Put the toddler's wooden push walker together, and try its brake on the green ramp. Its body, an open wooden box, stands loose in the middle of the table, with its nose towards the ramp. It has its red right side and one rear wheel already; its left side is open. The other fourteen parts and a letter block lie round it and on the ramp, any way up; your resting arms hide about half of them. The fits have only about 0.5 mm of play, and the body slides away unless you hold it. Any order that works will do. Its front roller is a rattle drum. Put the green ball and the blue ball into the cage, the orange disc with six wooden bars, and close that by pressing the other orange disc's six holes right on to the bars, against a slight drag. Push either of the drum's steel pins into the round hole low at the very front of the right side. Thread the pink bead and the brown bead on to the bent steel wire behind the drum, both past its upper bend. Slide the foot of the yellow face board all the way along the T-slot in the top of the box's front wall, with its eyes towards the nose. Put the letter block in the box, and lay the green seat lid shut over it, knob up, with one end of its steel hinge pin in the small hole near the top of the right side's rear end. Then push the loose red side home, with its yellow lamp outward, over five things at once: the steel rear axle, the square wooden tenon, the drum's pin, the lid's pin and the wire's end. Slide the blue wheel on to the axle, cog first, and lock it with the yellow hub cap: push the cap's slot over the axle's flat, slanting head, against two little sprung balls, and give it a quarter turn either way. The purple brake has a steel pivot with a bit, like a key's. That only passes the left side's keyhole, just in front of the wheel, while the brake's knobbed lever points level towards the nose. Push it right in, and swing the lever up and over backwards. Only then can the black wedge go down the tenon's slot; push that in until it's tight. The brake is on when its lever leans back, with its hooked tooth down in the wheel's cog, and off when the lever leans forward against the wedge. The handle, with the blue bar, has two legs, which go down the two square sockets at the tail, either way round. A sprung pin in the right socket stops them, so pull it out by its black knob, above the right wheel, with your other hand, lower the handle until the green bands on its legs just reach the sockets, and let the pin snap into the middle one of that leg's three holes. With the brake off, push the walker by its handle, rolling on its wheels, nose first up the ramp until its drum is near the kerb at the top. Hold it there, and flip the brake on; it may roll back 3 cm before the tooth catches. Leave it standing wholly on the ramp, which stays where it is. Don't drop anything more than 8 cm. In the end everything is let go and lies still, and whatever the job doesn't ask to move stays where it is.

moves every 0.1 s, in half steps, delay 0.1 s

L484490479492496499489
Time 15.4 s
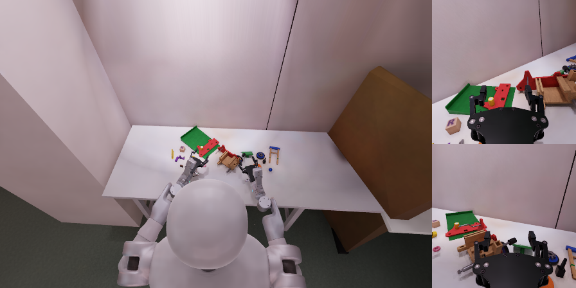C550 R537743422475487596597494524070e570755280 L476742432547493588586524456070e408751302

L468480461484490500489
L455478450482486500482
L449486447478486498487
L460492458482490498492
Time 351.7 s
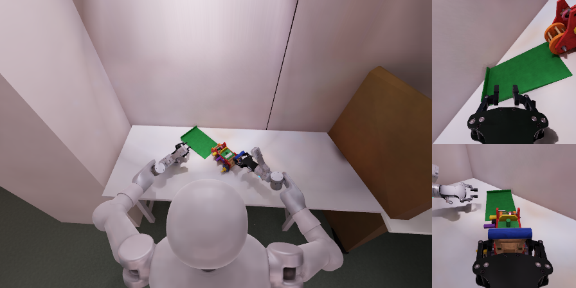C550 R525741425435521573575500566057e601728304 L451756458554521582558561446025e391714334

R500502500500500500495
R500500500500500500495
R500500500500500500495
R500500500500500500505
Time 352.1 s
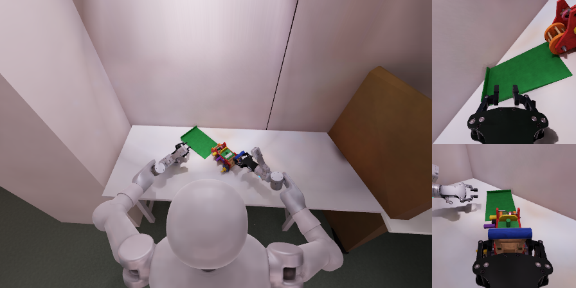C550 R525741425435520573575500566057e601728305 L451756458554521582558561446025e391714334

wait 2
R488502517500494500500
R473502535500486500500
R462502546502486502500
R460502546502486504500
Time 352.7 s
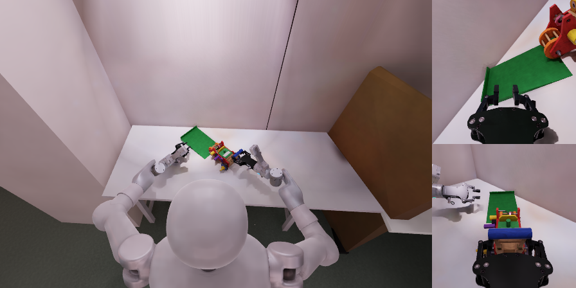C550 R522741430431520569571500571057e598728310 L451756458554521582558561446025e391714334

R458502544502488504500
R458502542502490502500
R456502541502492502500
R454504541502492504500
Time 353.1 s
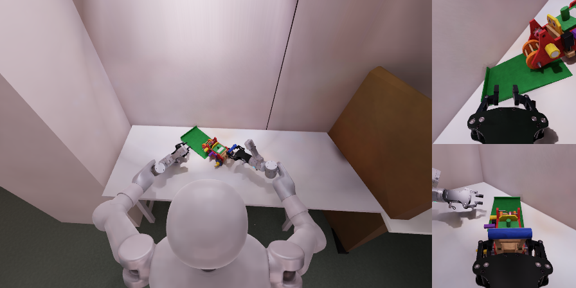C550 R513741439424516563564500577057e588728321 L451756458554521582558561446025e391714334

R454504539502494504500
R451504537502496502500
R451504535502500502500
R451504535502500504500
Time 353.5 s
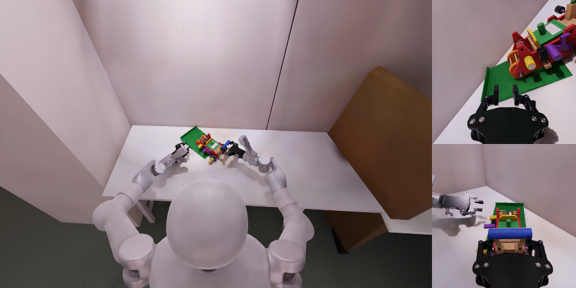C550 R505741446422513562562500578057e579727329 L451756458554521582558561446025e391714334

R449502535502502502500
R449500535
R468500519
R473500517500504500500
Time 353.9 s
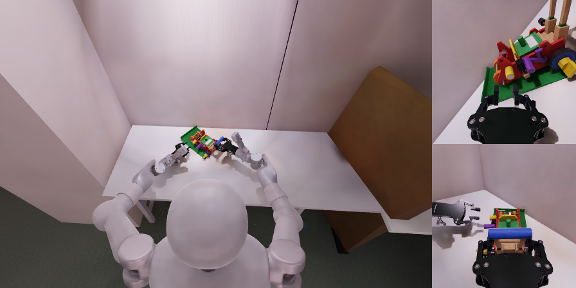C550 R496741453423511563563500577057e570725335 L451756458554521582558561446025e391714334

R472500521
R472500519500504500500
R477500514
R481500512500504500500
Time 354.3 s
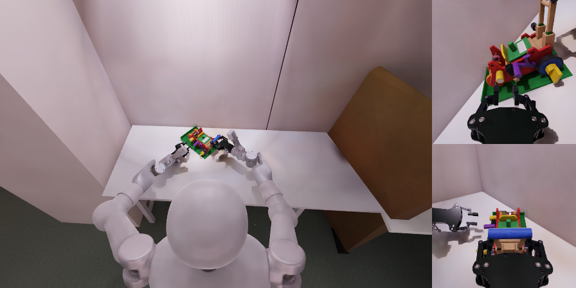C550 R491741456425511565565500576057e564724338 L451756458554521582558561446025e391714334

R483500512
R488502505
R490502505
R489500507498502498500
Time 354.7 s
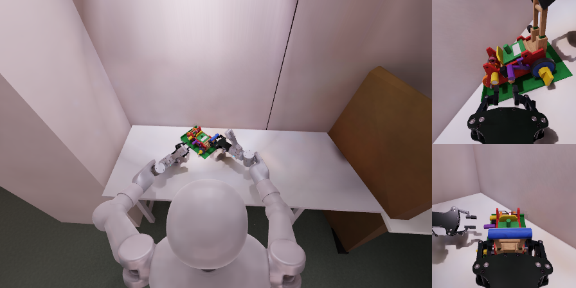C550 R489741458426511566567500575057e561723339 L451756458554521582558561446025e391714334

R485500510498504498500
R485500508
R488502505
R494502503
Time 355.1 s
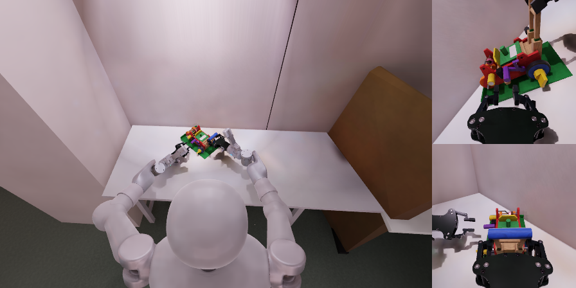C550 R487740460427512567568500573057e559722340 L451756458554521582558561446025e391714334

R496502500
hold
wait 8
L512502515507500505500
L525504532513500511500
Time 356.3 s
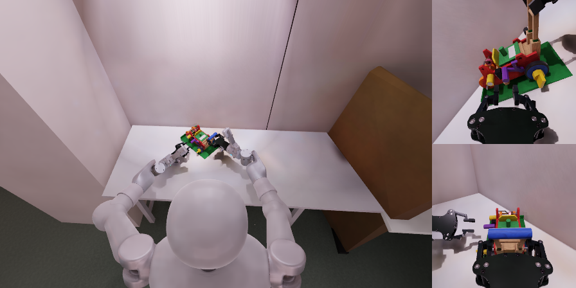C550 R486740460427512568568500573057e558722340 L451756459554520582558562447025e392714335

L534506537513500513500
L532506535511500511500
L523504528507500505500
L516506523
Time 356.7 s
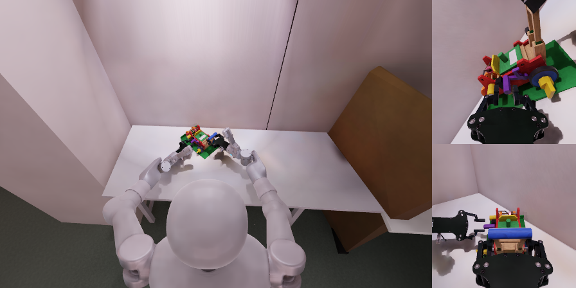C550 R486740460427512568568500573057e558722340 L456757465552517584553570452025e399715340

L507504511500500500495
L504502504498500500495
L500500502498500500494
L500500502500500500494
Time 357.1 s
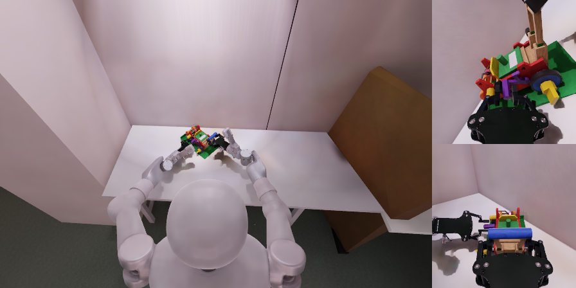C550 R486740460427512568568500573057e558722340 L457758467552518583552570452021e403716342

L500500500500498500494
L500502500500498500494
L500502500500500500494
L498502500500500500494
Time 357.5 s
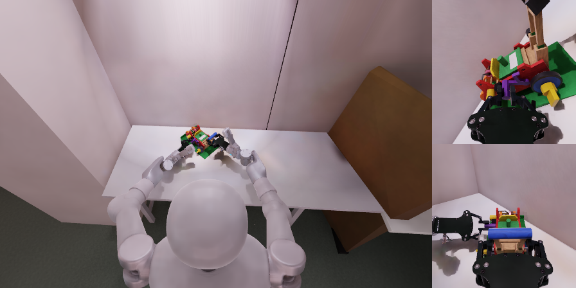C550 R486740460427512567568500573057e558722340 L458757468552517584553570453014e403716342

L500502500500500500495
L500502500500500500495
L502500498507500507507
L504496496514500517500
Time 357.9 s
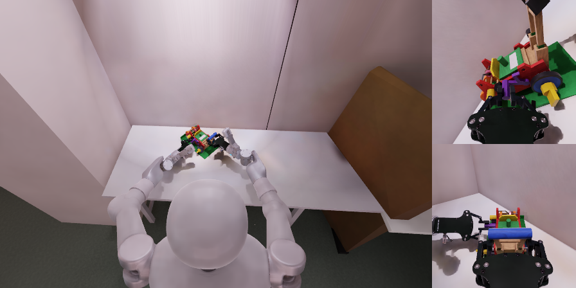C550 R486740460427512567568500573057e558722340 L458757468552516584551573454014e402716342

L505494493520500522500
L505494491523500526500
L507494491525500528500
L507494491525500528500
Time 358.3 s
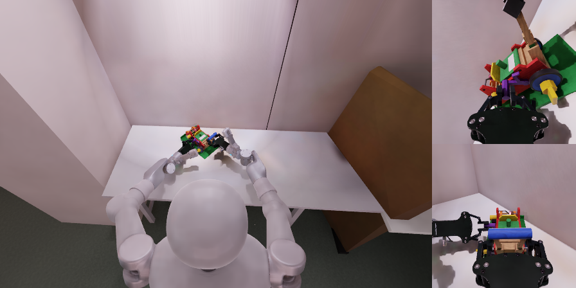C550 R486740460427512567568500573057e558722340 L459756466549512586539585466014e402715341

L507494491523500528500
L507494491523500528500
L507496491525500528500
L509496493525500528500
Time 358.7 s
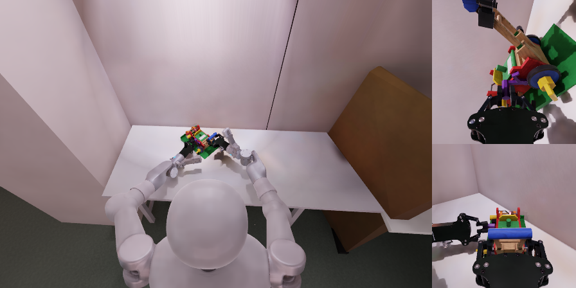C550 R486740460427512567568500574057e558722340 L461755464547505588518597485014e401714341

L509496493525500526500
L509496493525500526500
L509498491525500528500
L511498491525500528500
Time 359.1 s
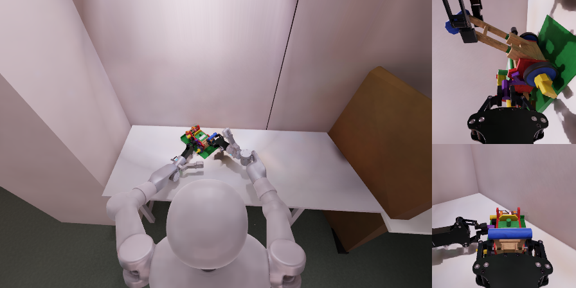C550 R486740460427512567568500574057e558722340 L462754463547499588500600500014e402715342

L511500493525500526500
L511500493525500526500
L509500493520500522500
L508500495518500518500
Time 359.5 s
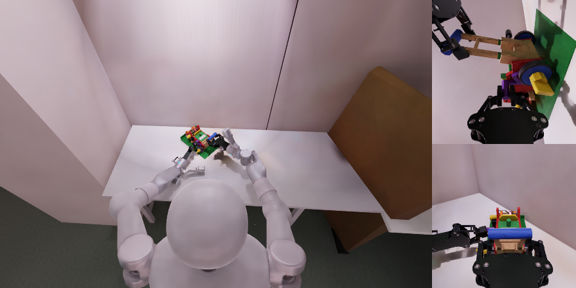C550 R486740460427512567568500574057e558722340 L464755461547493588481597518014e405715343

L504498498511500509514
L502498500502500502509
L500498502500500500505
hold
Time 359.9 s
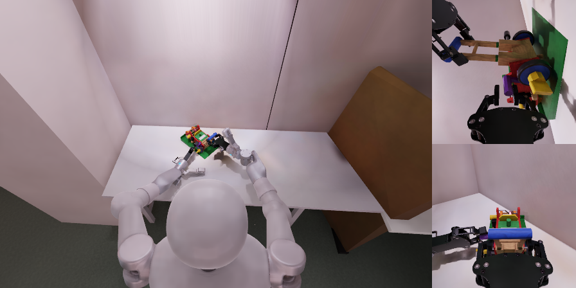C550 R486740460427512567568500574057e558722340 L465755461548491587475594523023e406716343

hold
hold
L497498488
L492500479
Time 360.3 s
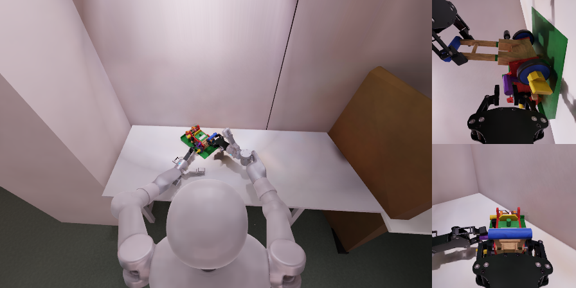C550 R486740460427512567568500574057e558722340 L465754460548491587475594524023e405716343

L486502479
L491502487
L493504489e485506487
L493504487e485506487
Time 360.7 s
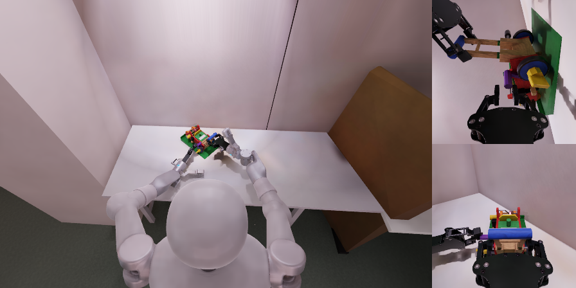C550 R486740460427512567568500574057e558722340 L463754457548490587475594524023e402715341

L488504485
L490502485
L490504485
L495504490
